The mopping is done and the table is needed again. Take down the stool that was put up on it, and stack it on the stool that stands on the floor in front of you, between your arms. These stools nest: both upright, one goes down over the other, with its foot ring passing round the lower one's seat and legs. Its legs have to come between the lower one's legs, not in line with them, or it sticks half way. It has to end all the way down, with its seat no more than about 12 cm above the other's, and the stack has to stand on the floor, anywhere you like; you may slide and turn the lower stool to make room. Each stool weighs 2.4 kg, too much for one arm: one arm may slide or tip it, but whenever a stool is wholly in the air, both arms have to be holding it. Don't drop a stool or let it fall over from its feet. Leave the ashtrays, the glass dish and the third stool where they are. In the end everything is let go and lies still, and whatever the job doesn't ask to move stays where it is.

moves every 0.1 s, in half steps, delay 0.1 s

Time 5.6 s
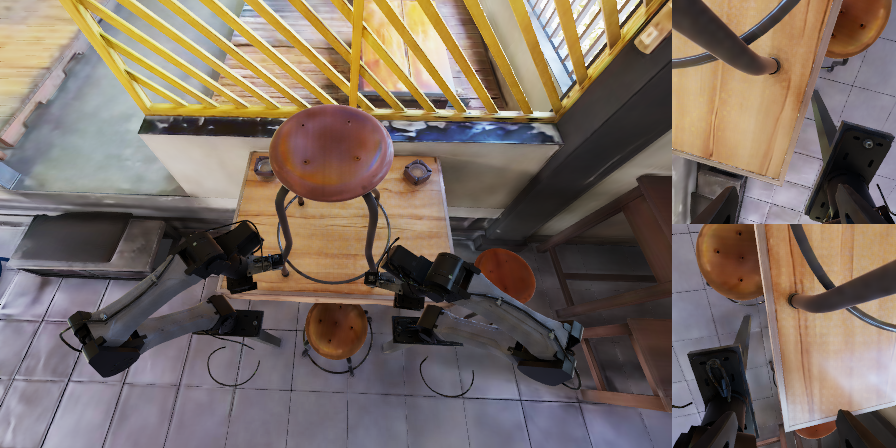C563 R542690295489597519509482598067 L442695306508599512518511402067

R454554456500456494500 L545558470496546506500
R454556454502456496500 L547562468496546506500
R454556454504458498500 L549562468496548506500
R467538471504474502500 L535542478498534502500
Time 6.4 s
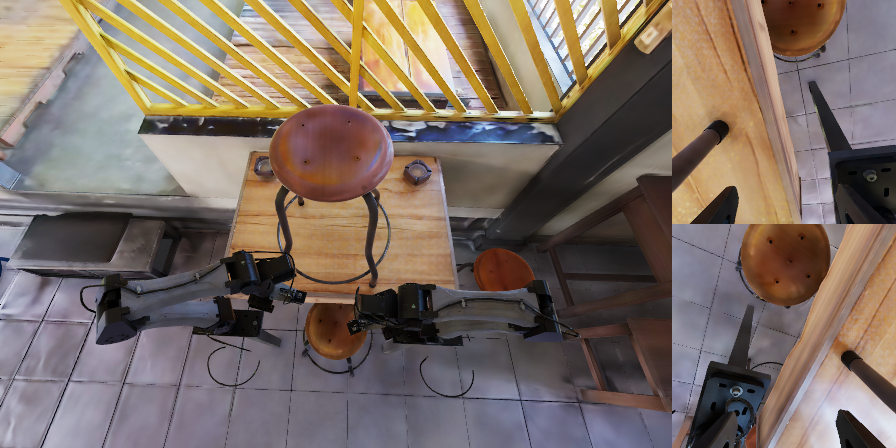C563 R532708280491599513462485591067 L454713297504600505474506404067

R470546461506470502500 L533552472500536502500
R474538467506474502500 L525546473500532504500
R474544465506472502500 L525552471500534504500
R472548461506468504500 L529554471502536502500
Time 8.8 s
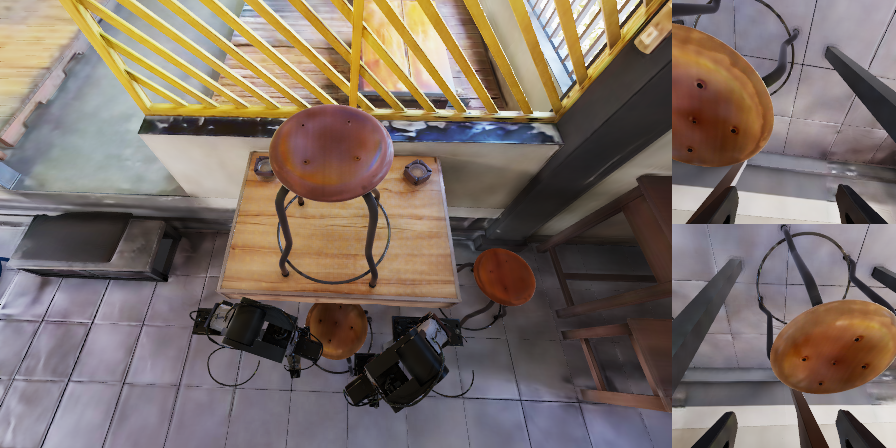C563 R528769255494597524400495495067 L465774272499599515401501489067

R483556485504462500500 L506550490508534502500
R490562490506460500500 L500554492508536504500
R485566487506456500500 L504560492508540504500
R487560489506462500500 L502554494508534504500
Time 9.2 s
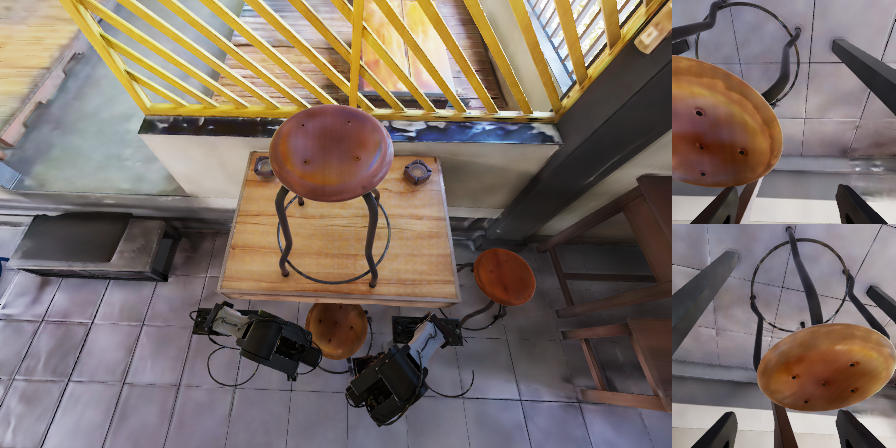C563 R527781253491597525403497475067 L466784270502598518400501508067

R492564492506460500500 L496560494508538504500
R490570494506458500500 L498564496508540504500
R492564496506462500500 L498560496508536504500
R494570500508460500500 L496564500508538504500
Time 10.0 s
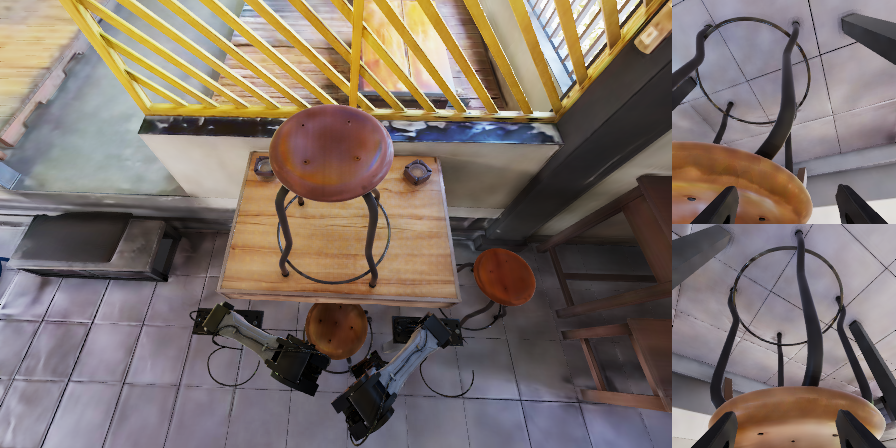C563 R526802253485596524417501445067 L466803267507598521408499538067

R492560502506468504500 L494558510510530504500
R496552506506472502500 L490550510510526504500
R496534504506478502500 L490532510508520504500
R496528504506482502500 L490526510508516504500
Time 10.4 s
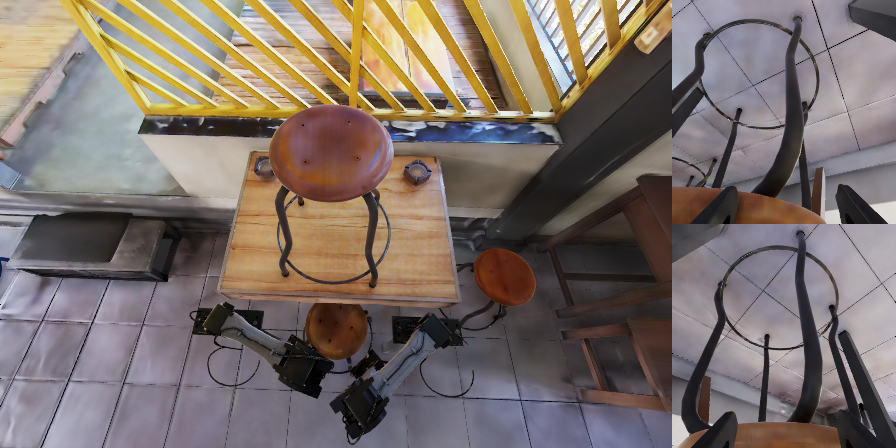C563 R526812253480595522425500433067 L467812267511597522413499549067

R496526506506484502500 L488524511508514504500
R500528510506486502500 L489526513508512506500
R505526514508488500500 L487524515508512504500
R505524514508490500500 L489522515508510504500
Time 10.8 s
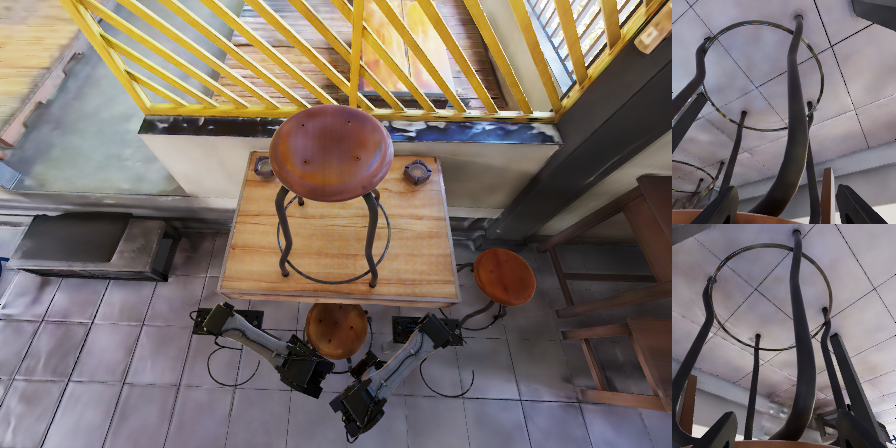C563 R525815253478595522429499429067 L468816267513597521416499554067

R502522510506490500500 L489522515510508504500
R503522512506490500500 L491522514510508504500
R505518514506492498500 L491516516510506504500
R507514514506494498500 L491510516508504504500
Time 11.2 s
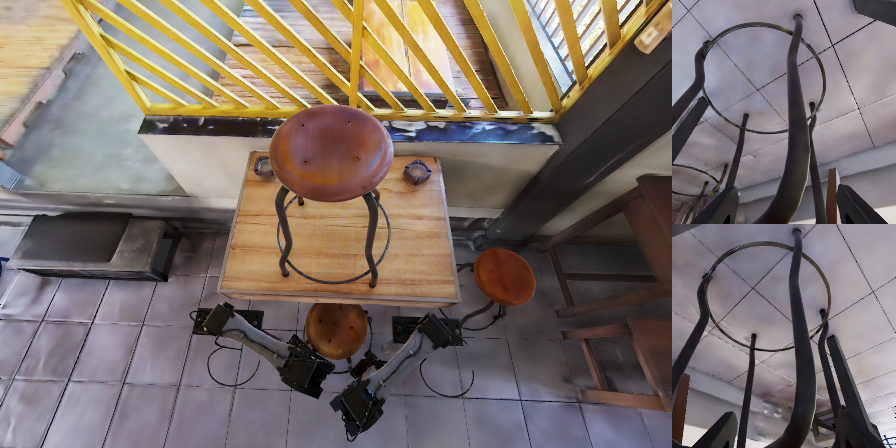C563 R524817253476595521432499427067 L468818267513597521417499556067

R507508512506496498500 L489506517508504504500
R507506512506498498500 L489506515508504502500
R509506512506498498500 L489506515508502504500
R509506514506498498500 L489506517508502504500
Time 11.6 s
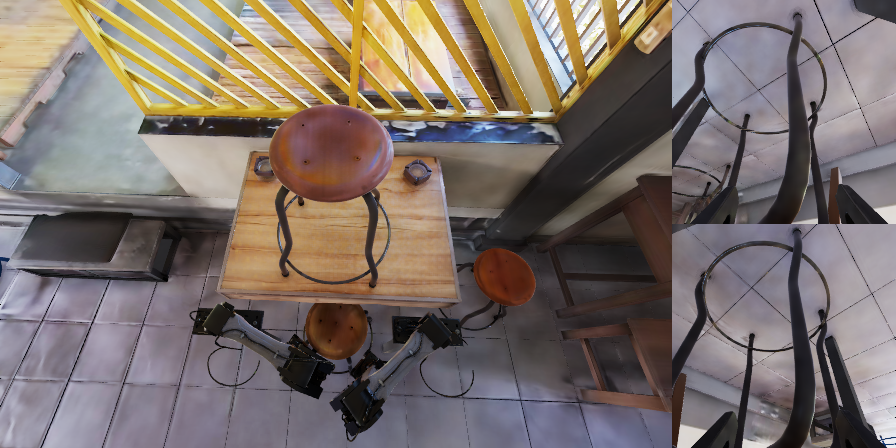C563 R524818252476595521433499426067 L468819267514597522418499557067

R509506514506498498500 L489504517508500504500
R506504510 L491502512506500504500
R502502506 L490500510506500502500
L492500510506500502500
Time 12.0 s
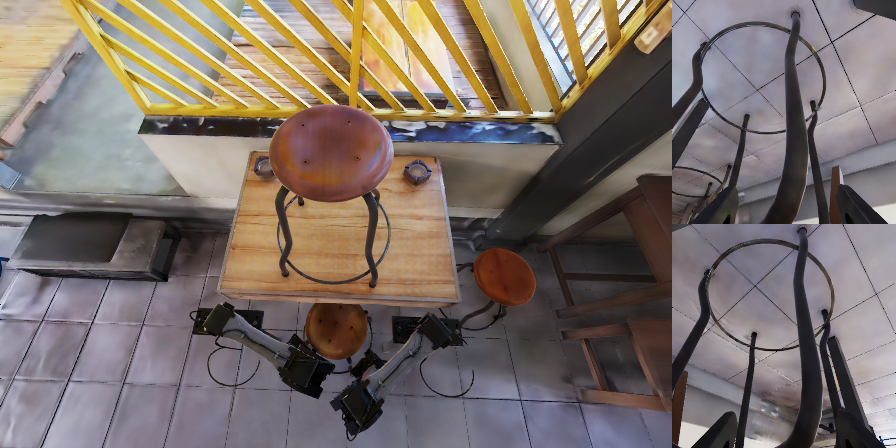C563 R525819254476594522433500425067 L467819268514596522419498558067

L492500508
R504500502 L492500508
R504500502 L494500506
R504500502 L494500506
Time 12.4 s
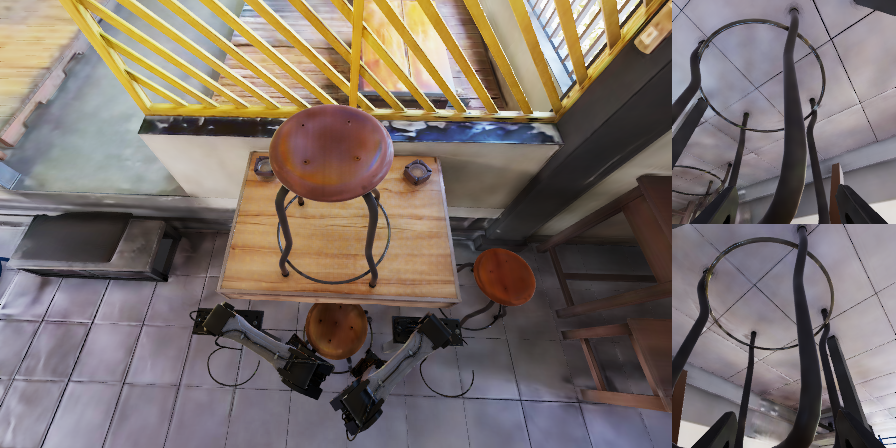C563 R524819254475594522434500425067 L467819268514596524419497559067

R504500502 L494500506
R504500502 L494500504
L494500504
R504500502 L496500502
hold
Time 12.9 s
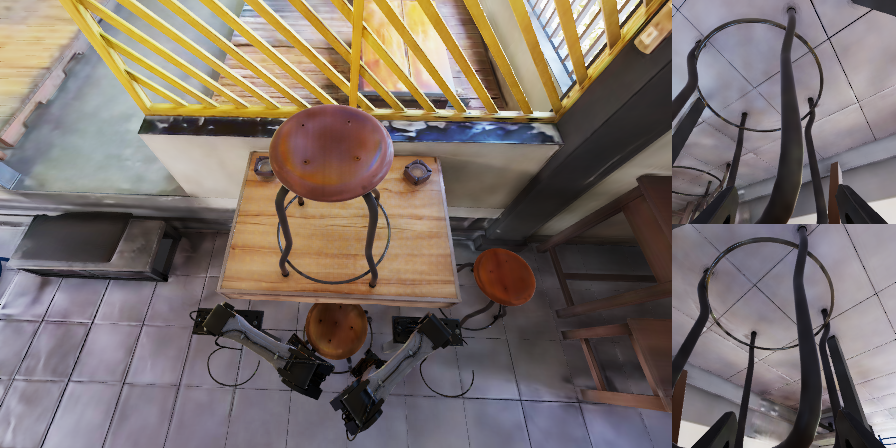C563 R524819254476594522434501425067 L467819268514596525419496559067

hold
hold
hold
hold
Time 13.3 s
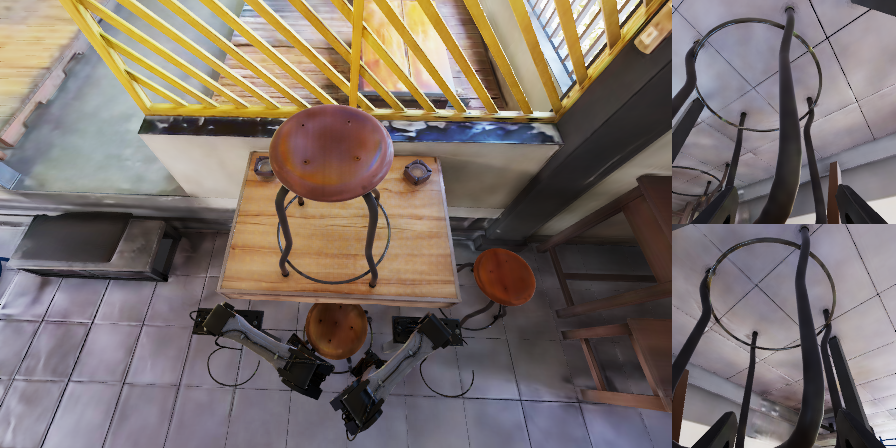C563 R525819254476594523434501425067 L466819269513596525419496559067

R502498490498496500500 L490504490502502498500
R503498482496492502500 L481508483506506498500
R493500474496486504500 L471512477514510491500
R482502467494480508500 L468514465517514485500
R467520477496480508500 L481518475521510477500
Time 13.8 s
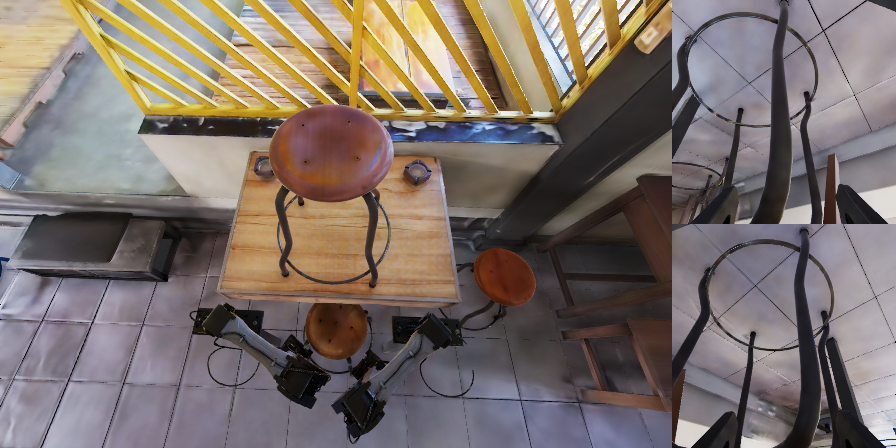C563 R525819253476594522436501423067 L463820268517594531421494561067

R453538488496482510500 L494518490523504473500
R452554498498486510500 L513534513521498473500
R454558508498492510500 L523548529519498475500
R458554506498492508500 L528556537515498483500
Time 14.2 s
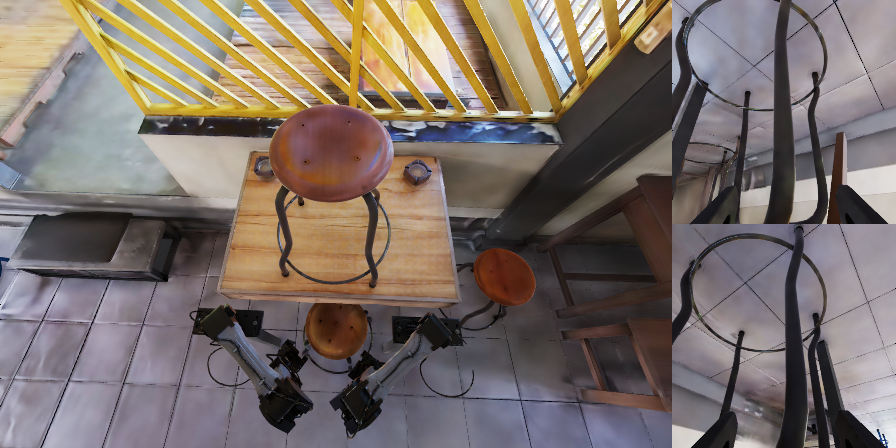C563 R521826252473594521441501419067 L462826267531586541424497564067

R460548504498494508500 L528554537511500487500
R466538500498494508489 L529544525508502492489
R470532499498494508489 L531538511504506494489
R480518499498496506460 L528522493500508496460
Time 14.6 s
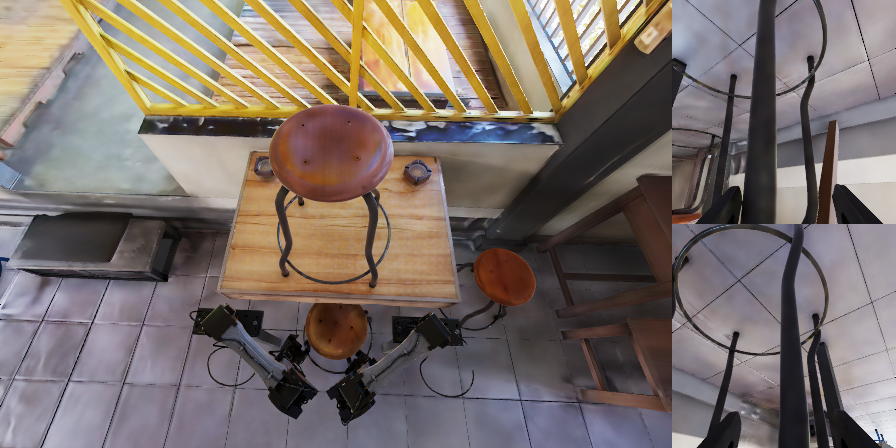C563 R517835253471593520442500418056 L465835276534579551420496560057

R484506501498496506460 L521510487498508498460
R486500499498498506461 L508504490496508502460
R492498504500498504480 L492502498498506506477
R492498504500498504481 L494502498496502502479
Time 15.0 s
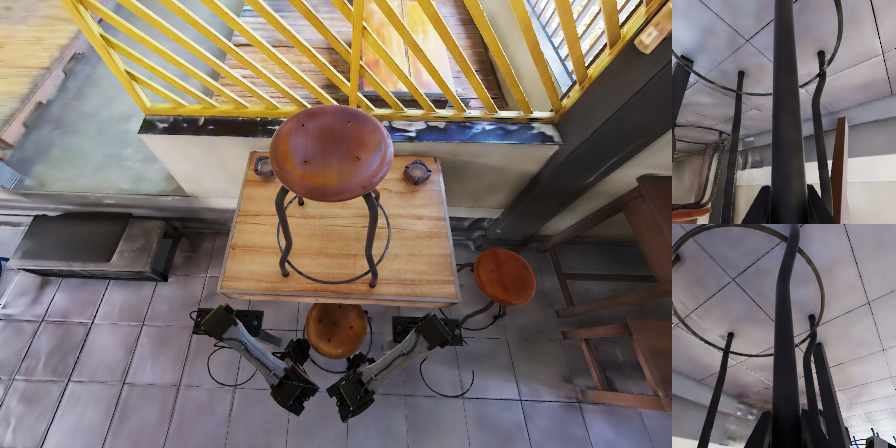C563 R516836253470593519443499418020 L468836274538578550422497563022

R492498504500498504481 L494502498496500502479
R492498504 L494502498494498500479
R494486504 L494490496492498502490
R496472504500500504490 L494476496492500504490
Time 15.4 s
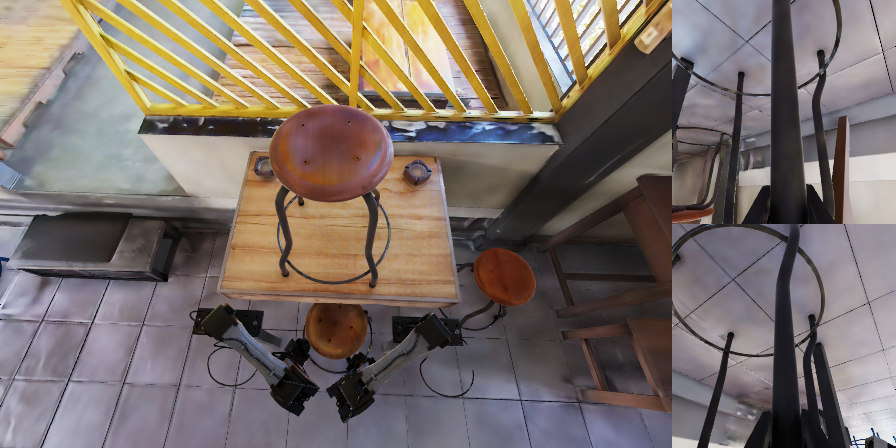C563 R516836253470593519443499418020 L468836274538578550423496564022

R497470478500502502490 L497474476488502505490
R498470450500504500490 L502474454486504507490
R499476424500508498490 L507480432484508507490
R498480402498510496490 L508484420484508507490
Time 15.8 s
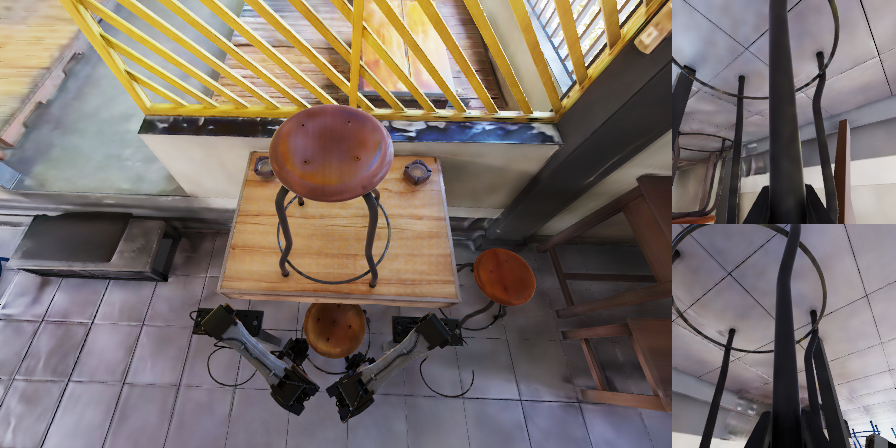C563 R514834252467592520442497419020 L467835273536581546425495566021

R495482392498512494490 L510486415484508507490
R495480390498514494490 L510486417488506507490
R495480388496516494490 L514486417488504509490
R499478386496516494490 L518484413488504509490
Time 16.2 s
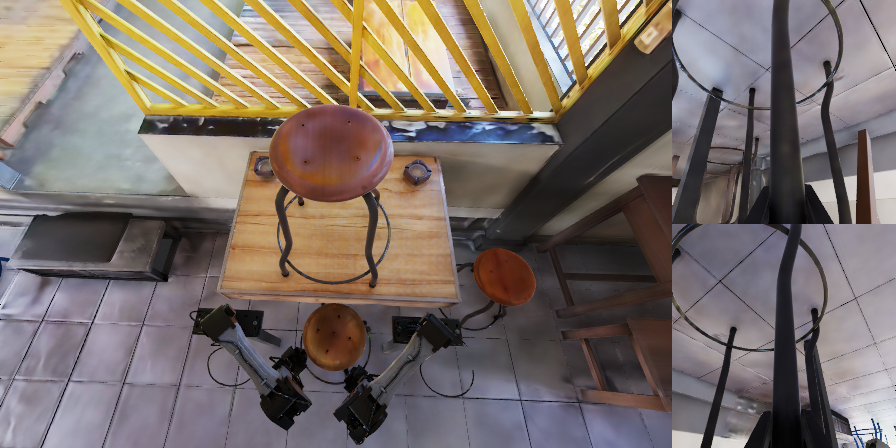C563 R513835239467592523439498421020 L466835261537585537433496574021

R501478386496516492490 L516482409488504511490
R496476378494516492490 L516482405486504511490
R496474372492514492490 L517482399484504511490
R498474370492514492490 L519482395485504513490
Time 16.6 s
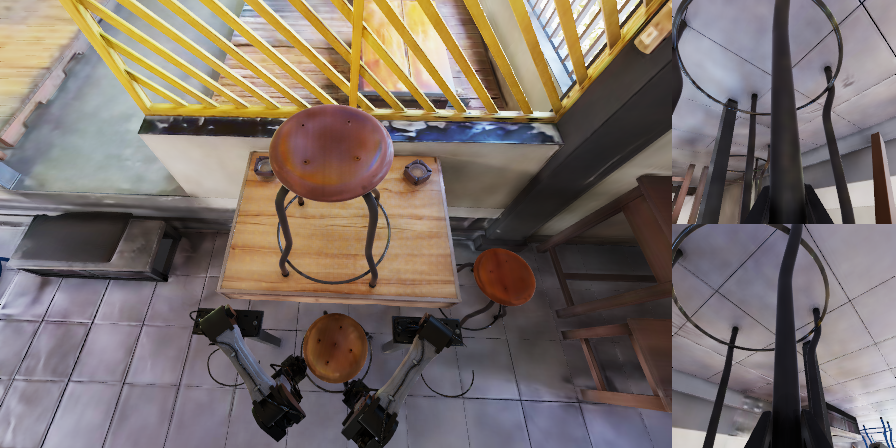C563 R512835229469591526434499425020 L466836253536587534437496578021

R498474368492514492490 L521480393485506513490
R500476368492512492490 L521480393487506513490
R498476370492510494490 L521480393487508513490
R498476370492508494490 L523480391485508513490
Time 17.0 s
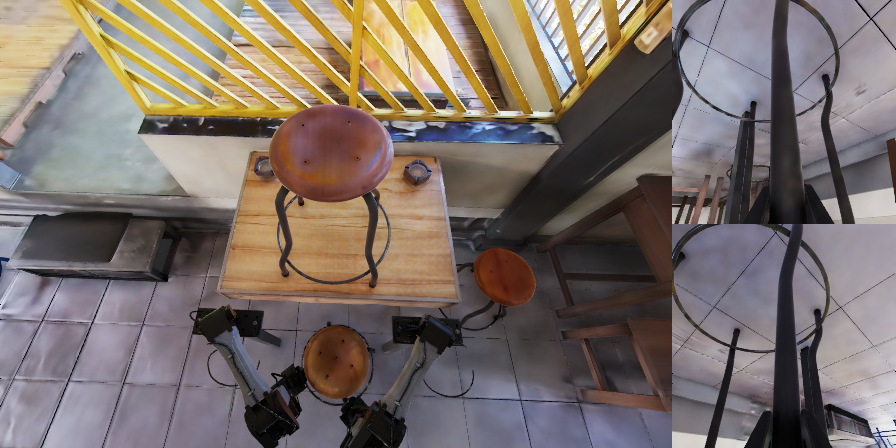C563 R511836216473592528428500430020 L466836243534589529443495582021

R499474392490504496490 L522478409486504511490
R499470394490504496490 L522474409486504511490
R499470394488502497490 L524472409484502511490
R497470390488502497490 L522474407484504511490
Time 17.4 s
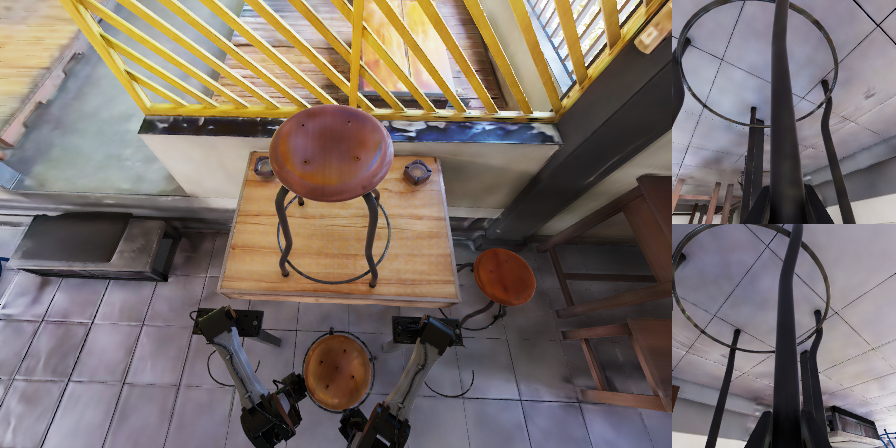C563 R510836208475592530425501433020 L467837236532591527447494584021

R502468402488500497490 L520472419486502509490
R502472406486498497490 L520476419486502509490
R502476408486498497490 L520480421486502509490
R502478406484498497490 L520482421486502509490
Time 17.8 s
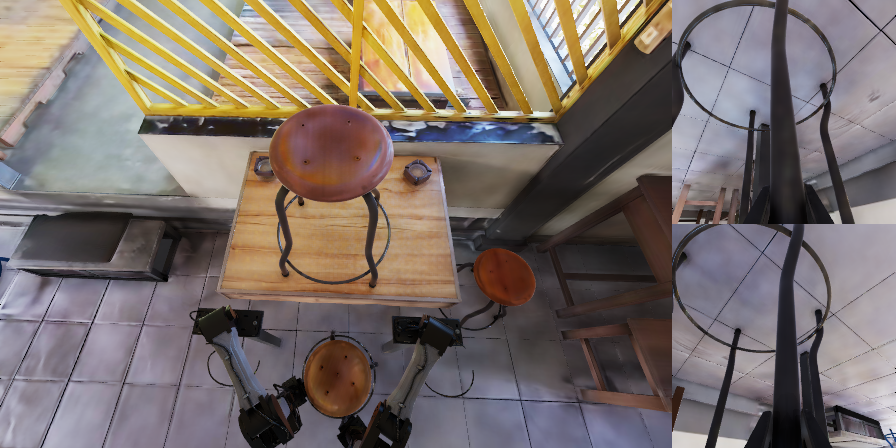C563 R510836202476592531423502436020 L467837232531592525449494586021

R502480410484498495490 L521484423486504509490
R502480418484496495490 L519484429486504507490
R503486428482496497490 L519490437486502507490
R503492434482494497490 L517496441486502507490
